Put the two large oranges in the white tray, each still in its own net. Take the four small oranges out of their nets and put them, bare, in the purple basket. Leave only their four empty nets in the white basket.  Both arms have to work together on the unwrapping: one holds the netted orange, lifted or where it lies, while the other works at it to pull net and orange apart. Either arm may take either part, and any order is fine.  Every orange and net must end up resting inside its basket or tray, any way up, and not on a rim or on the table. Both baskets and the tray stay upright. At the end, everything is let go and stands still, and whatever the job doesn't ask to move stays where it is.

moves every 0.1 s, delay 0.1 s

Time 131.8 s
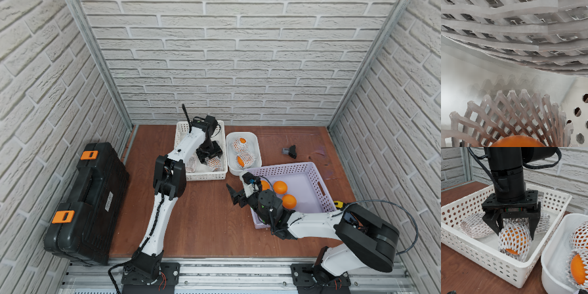C550 R516682363447517583584493555080 L492707406522597505590478537066

R494495506501502504500 L490448497504493491490
R495494507501503505500 L492444497506493490490
R494495507501503505500 L501438490506492489490
R493495508501504506500 L509442480504491488490
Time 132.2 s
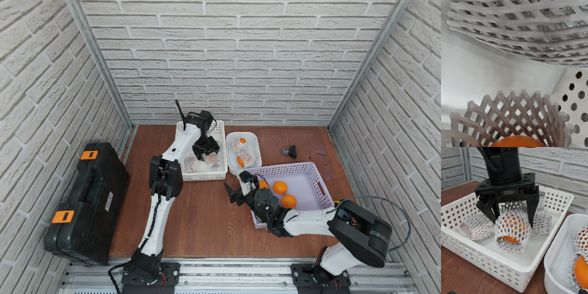C550 R513683366448517584584493554080 L489697406525596509587473541066

R495494506501503505500 L511455482503493490490
R495493505501503505500 L515466480501494492490
R497493504501503505500 L519473481501495493490
R496494504501502505500 L520478478500496494490
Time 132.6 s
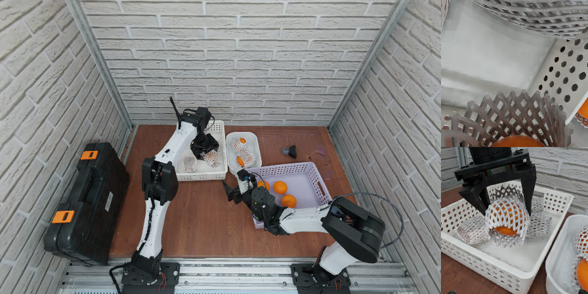C550 R511683368449516585585495552080 L490690399528595509584471546066

R497495503500502504500 L518476481501496494490
R498496502500502504500 L515473486502496494490
R498495502500502504500 L511473491503496494490
R498497501500502503500 L509475492503497495490
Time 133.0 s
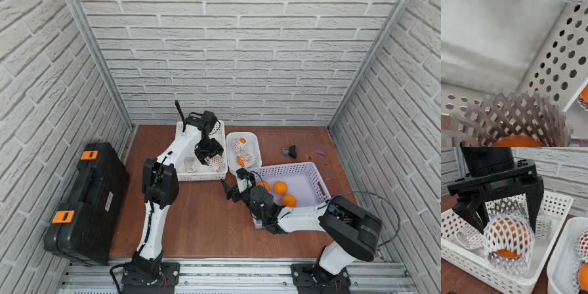C550 R511682369450516585586496551080 L495690394529596506583472548066

R499498501500502503500 L508476491503497495490
R498497501500502503500 L508476491503498495490
R499497501500502503500 L509476490503498495490
R498497501501501503500 L509476491503498495490
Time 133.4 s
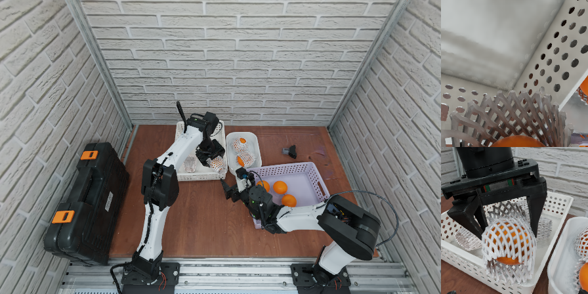C550 R510682369450516585586496551080 L496690392529596505583472549066

R499497500501501503500 L507476493503498495490
R499497500500501503500 L506477495503498495490
R499496500501501503500 L504477497503498495490
R500495500501501503500 L503477497503498495490
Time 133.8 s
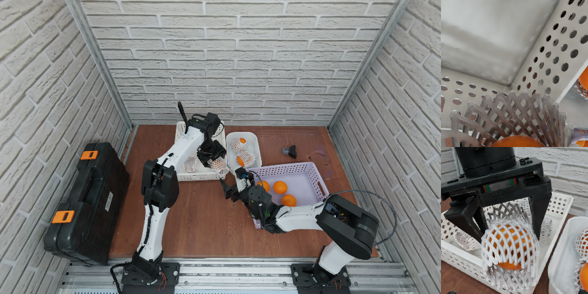C550 R510683369450516585586496551080 L497690391529596505583472549066

R500496500501501503500 L503477498503498495490
R500497500 L503477497503498495490
L503480498503499496490
L502486498502499497490
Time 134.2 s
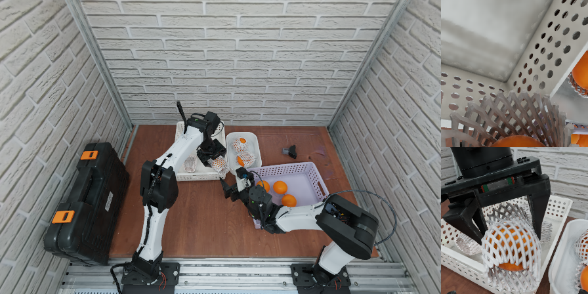C550 R510681369451514586587498550080 L497686390531595507581470550066

L501495499
hold
L500503500
L500503501
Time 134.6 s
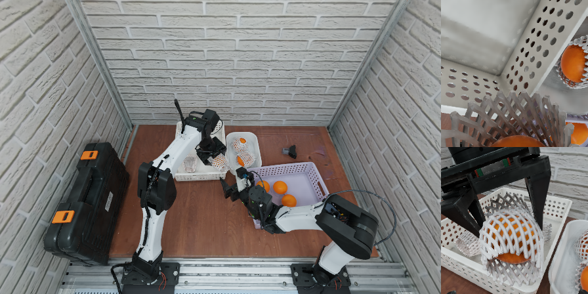C550 R510681369451513586587498550080 L498683390533594509580467550066

L500503501
L500503501
L500503501
L500503501
L500503501
L500503501
L500503501
L500503501
L500503501
L500503501
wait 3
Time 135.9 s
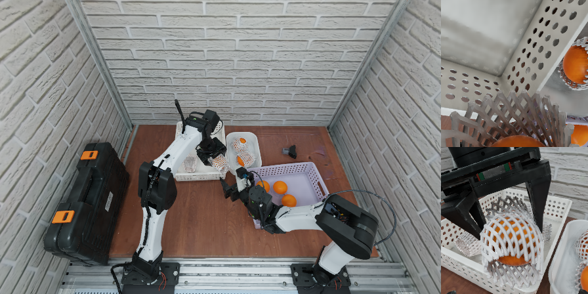C550 R510681369451513586587498550080 L498684390533594508580468550066

hold
R498503503498500502500
R495506507497501505500
R489509516494502510500
R486507523493503515500
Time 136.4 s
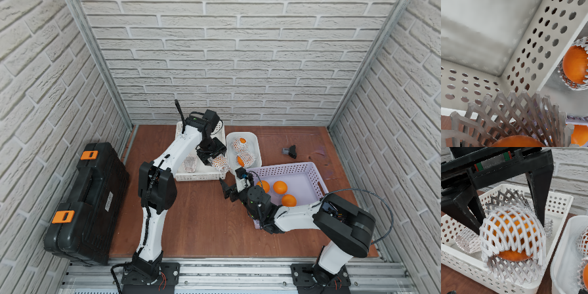C550 R508685370451516586587501549080 L498684390533594508580468550066

R488499519495503514500
R491494520497502513500
R492491519498501511500
R491492520499501509500
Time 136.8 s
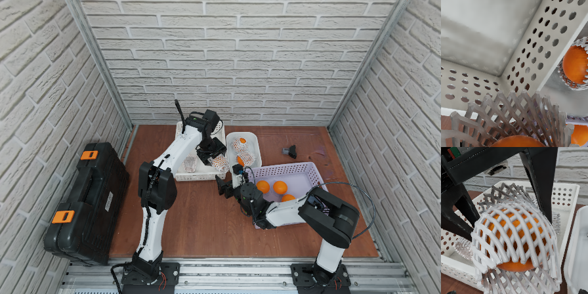C550 R505687375452516587588512546080 L498684390533594508580468550066

R492495517499501507500
R493496513499500506500
R495496509499499504500
R496496509500499504500
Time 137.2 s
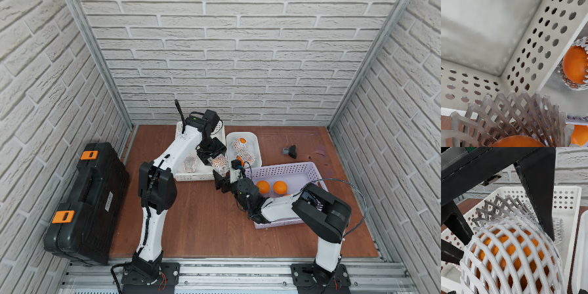C550 R502687380453514587588517545080 L498684390533594508580468550066

R496496510500499503500
R495497511
R495497511499500503500
R496497509
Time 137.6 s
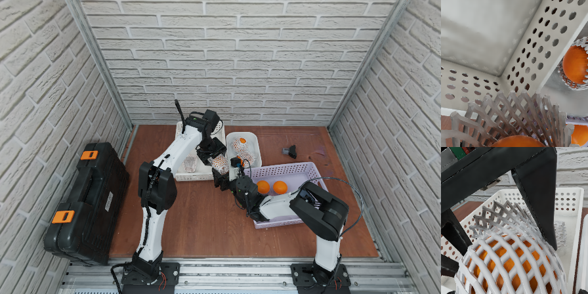C550 R501686382453513587588519544080 L498684390533594508580468550066

R498499506
R500501505
R500502504499499500495
R500501504499499500495
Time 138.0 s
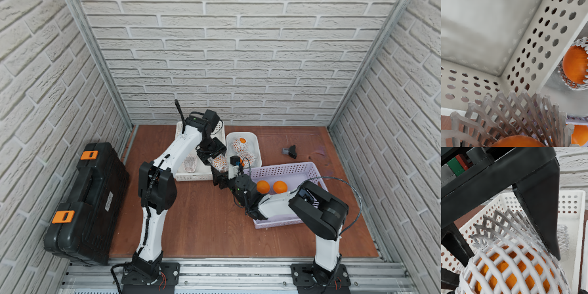C550 R500686383453513587587521544079 L498684390533594508580468550066

R500501503499499500490
R500501503499499500490
R500501503500500500490
R500501502500500500490
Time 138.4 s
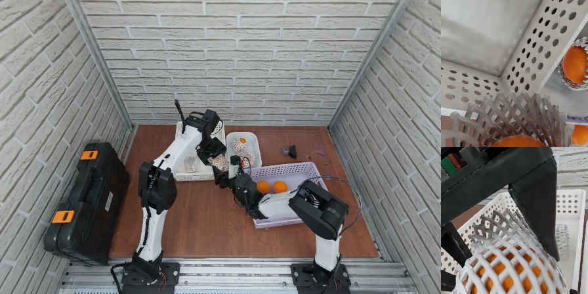C550 R500686384452513587587521545066 L498684390533594508580468550066

R501501501500500500490
R502501501500501500490
R502501501500501500490
R502501501500501500490
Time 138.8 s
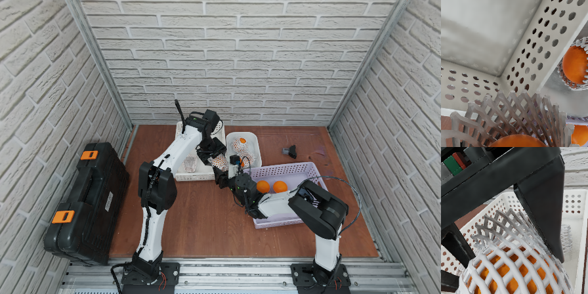C550 R500686384451513586586521546059 L498684390533594508580467550066

R502501501500501500495
R502501501500501500495
R501501501500501500495
R502501501500501500505
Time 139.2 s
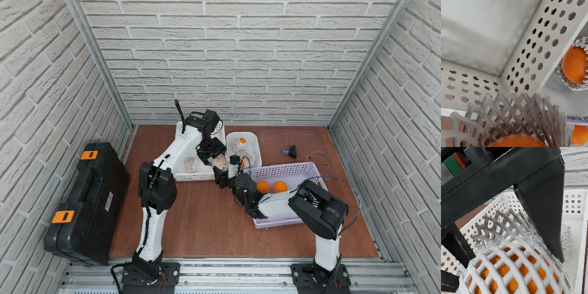C550 R500686384451513586586521546059 L498684390533594508580467550066

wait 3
R502500499 L499500501
R503501498 L498500502
R505501494 L497499505
R506501490 L496500508
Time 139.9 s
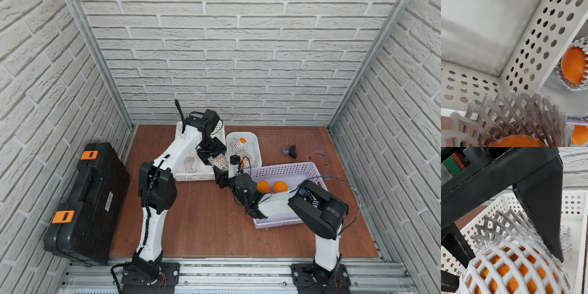C550 R500685384451512587586522545059 L498683390533594509580467550066

R508503485 L494502510
R510503482 L492502512
R511501480 L489500516
R511500479 L485499521504499501490
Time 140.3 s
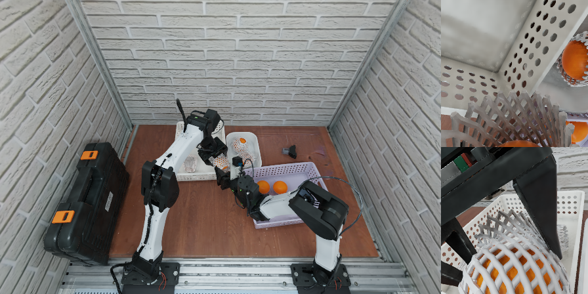C550 R502685382452511587587522545059 L500684390535594504580468550066

R510502478498500497500 L481499525505498502490
R509502478498500497500 L480500524504498502490
R509503478498499497500 L481501522503499502490
R509503478498499497500 L486502516
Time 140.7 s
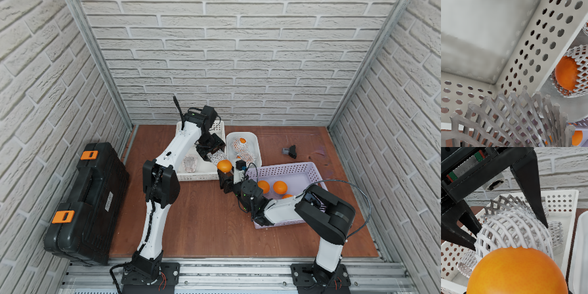C550 R505685378453512588587522544059 L497683396535593508580466550066

R511499478497498497500 L488507512502505502490
R513491478497497497500 L489514510502509503490
R520487478494495495500 L487521512504514503490
R526489478490494492500 L486524516506518503490
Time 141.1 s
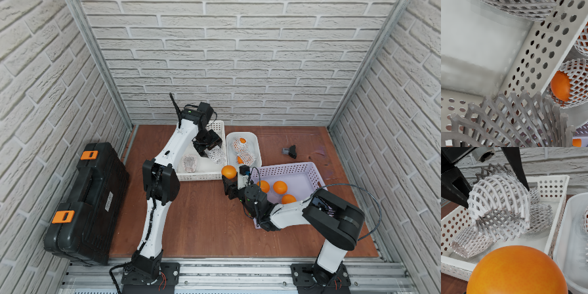C550 R510688373454518587589519542059 L494683400534593510582465546066

R531496477485492487500 L488522515507517503490
R535505477482491484500 L491522513506516503490
R536514474479489481500 L495519508504511502490
R536521471477488479500 L497515506502507501490
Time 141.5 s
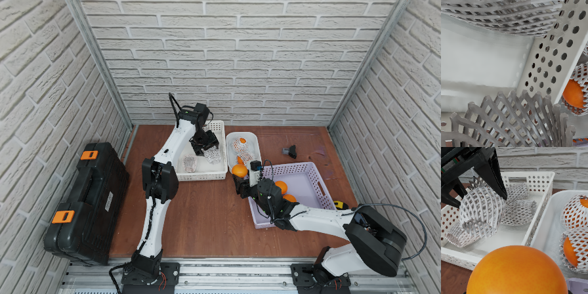C550 R522681369455530584589517542059 L491687404534593511588464532066

R536522469476487478500 L497513504500504501490
R534516469476487479500 L497510503
R532509470478487482500 L497510503
R528507470480487484500 L497509503
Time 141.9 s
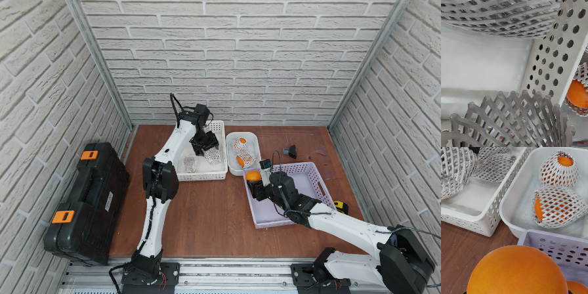C550 R536685364460555573590509542059 L491688404534593511589464528066

R523507471483487486500 L497507503
R517506473486488489500 L498505502
R512502476489489492500 L500503500
R509497479491490494500
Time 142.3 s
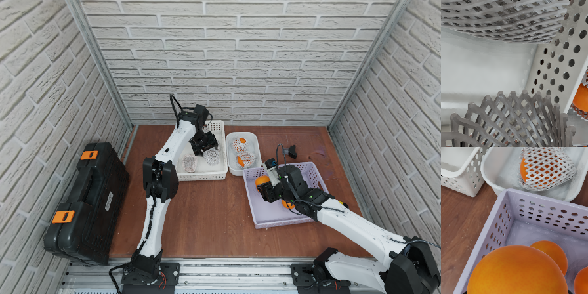C550 R546688359466572561589504545059 L490690405534594511590465527066

R506493483494491496500
R504491486495492497500
R501492487497492499500
R501491488497493499500
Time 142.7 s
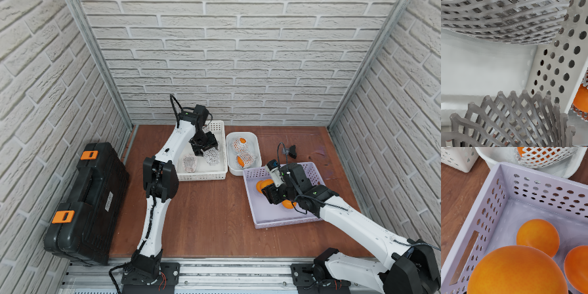C550 R550689356469578554588502548059 L490690405534594511590465527066

R501491488497493499500
R501489490498493500500
R499490491499494501500
R496491491500494502500
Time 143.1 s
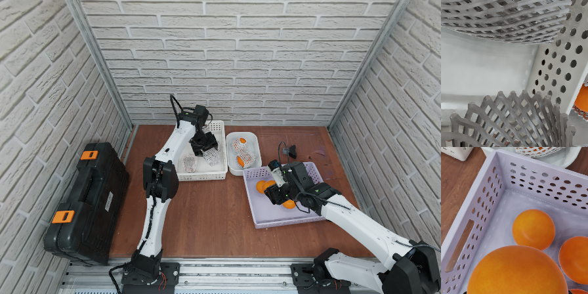C550 R552689355471581550587501549059 L490690405533594510590465527066

R494490492500494502500
R493489493501494503500
R493489494501494503500
R493489494501495503500
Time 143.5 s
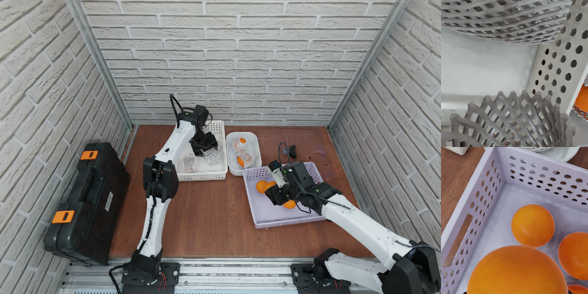C550 R553689354471582549587501550059 L490690405533594510590465527066

R494490495502496503500
R496493497501497502500
R498497498
hold
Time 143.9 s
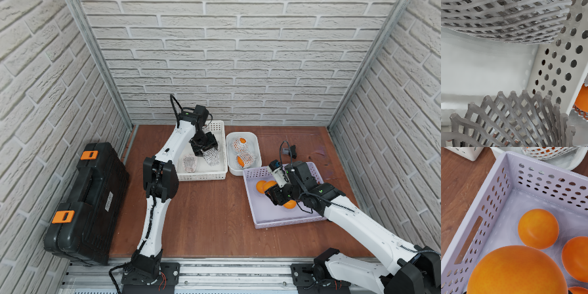C550 R552686353467581549585503553059 L490690405533594510590465527066

hold
hold
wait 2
R500511501497500497500 L501508501
R500520500495499495500 L503516501
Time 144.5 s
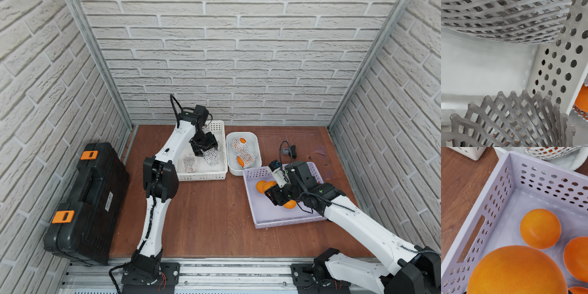C550 R551686353466581548585503553059 L490691405533594510590465527066

R501534500491497491500 L505527503
R501541499489496489500 L507530506503500499490
R502540498490496489500 L508524509505500499490
R502541498491497490500 L510521511506500498490
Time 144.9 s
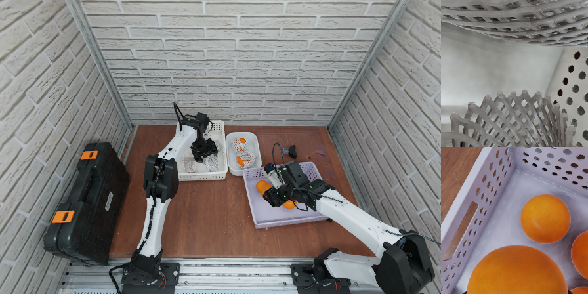C550 R551698353473589537583503556059 L489704403532595505590468529066

R503541498493497490500 L512518513507500498490
R503539499495498492500 L510517512506500498490
R504536498497498494500 L508515510505500499490
R504526498499499496500 L506511509504499499490
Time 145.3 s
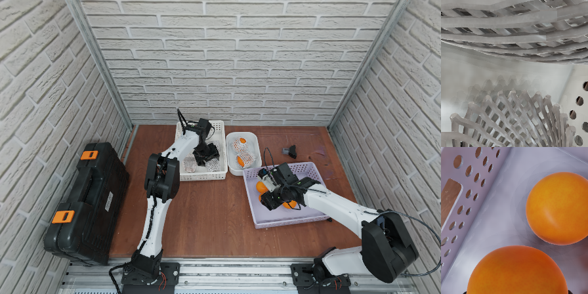C550 R551708352478593528582502558059 L492710405533594508590466528066

R503518499 L505510507
R503512500 L504508505
R503510498 L503506503
R504510497500500497522 L503505502501500501514
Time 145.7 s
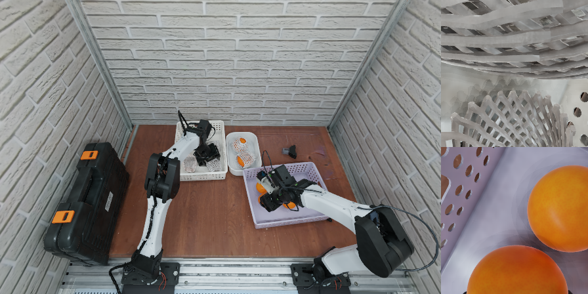C550 R551710353477593529581501558059 L492711406534593511589464527066

R505510496500500497522 L502506501500500501513
R505510495499500497514 L502505501500500501509
R505511494499500497500 L501505501
R504508495 L501505502
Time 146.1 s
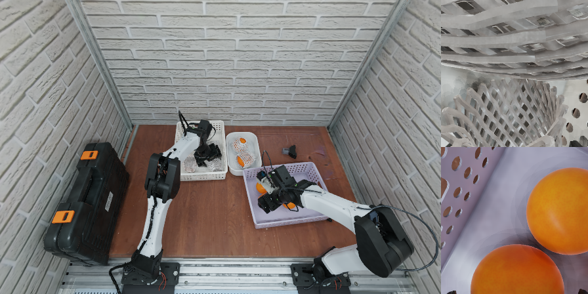C550 R551711353478593530581500558080 L493711406534593511589464527077

R503505497 L500505501
R502497499 L499499501
R501490499 L498491501
R502476498 L496476500
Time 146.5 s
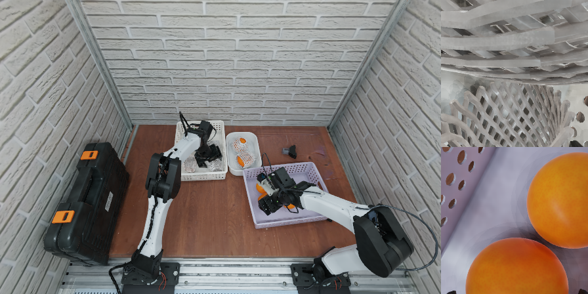C550 R552713352480594529581499558080 L493712406534594510589465528077

R502462498 L494463499
R500443500501500501505 L491447498503500499506
R501435498501500501505 L488437496504500499506
R504433494499501500509 L486426493505500498510
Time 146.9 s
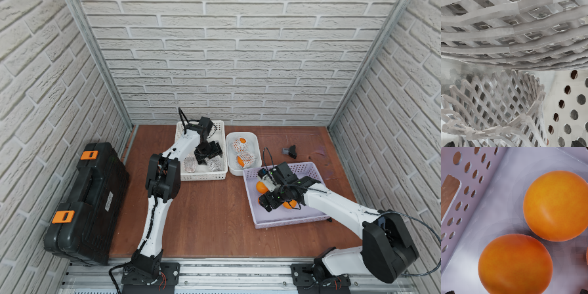C550 R552702353479593531581499559083 L493706406534593510589464527081

R506434489497501499507 L483415494508500498507
R507456488496500498506 L485430495507501498507
R508468487495501498500 L487443493506501498500
R509478486495501497500 L489457490503501499500
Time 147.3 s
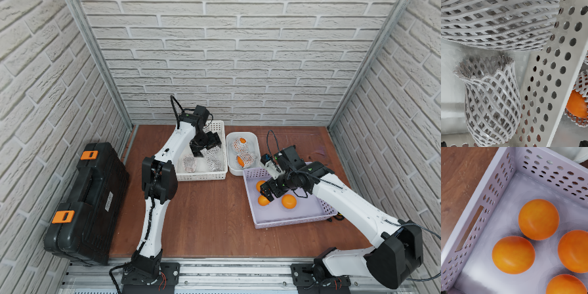C550 R551683355478592533581499559092 L491689406535592516588462526091

R506482489496500498500 L491469491
R504486493 L492472494503501499500
R503493494 L493477496503501499500
R502495495 L493479496503501499500
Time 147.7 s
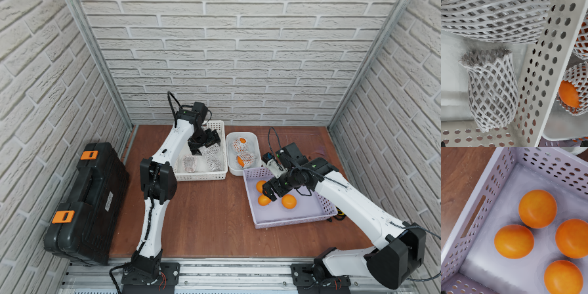C550 R552680352480593529581499559093 L490685405535592515589462527092

R501494497 L494479497504501499500
R501493498 L494478498504501498500
R500494499 L495479499504501498500
R500496499 L497483499503501498500
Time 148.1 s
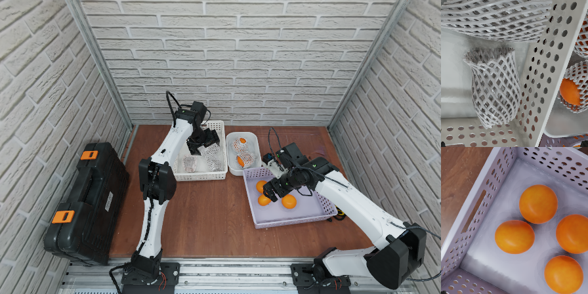C550 R553679352480594529581499559093 L488683404535592515589462526092

R500498500 L500490499
L502498499
L502502499
L502503500
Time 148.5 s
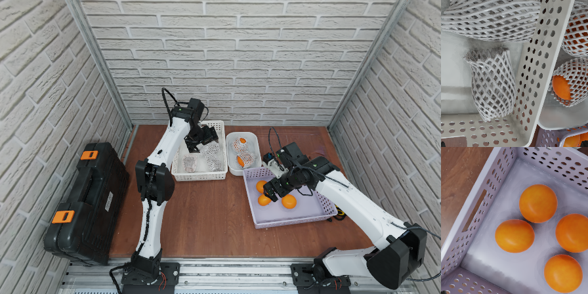C550 R553679351481594529581499559093 L488679404537591518588460524092

L501503500
L501503500
L501503500
L501503501
L501503501
L501503501
L500503501
L500503501
L500503501
L501503500
L500503500
L500503501
L500503501
L500503501
L500503501
L500503501
L500502500
L500502501
L500502501
L500502500
hold
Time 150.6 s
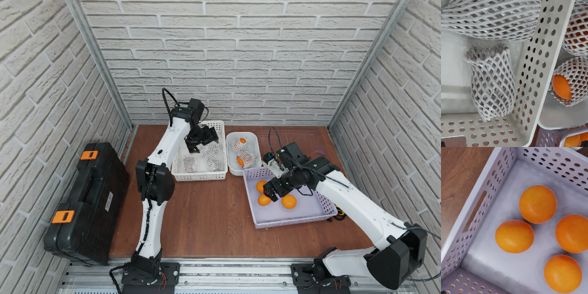C550 R553678351480594529581499559093 L488679404537591517588460524092

hold
hold
hold
hold
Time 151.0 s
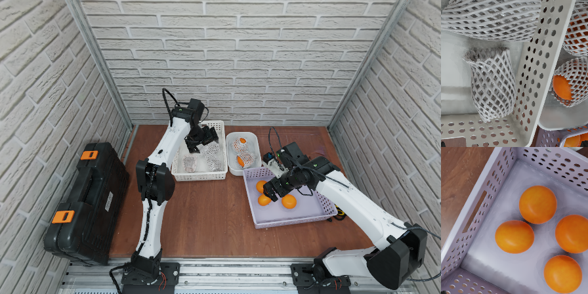C550 R553678352480594529581499559093 L488679404537591517588460524092

done
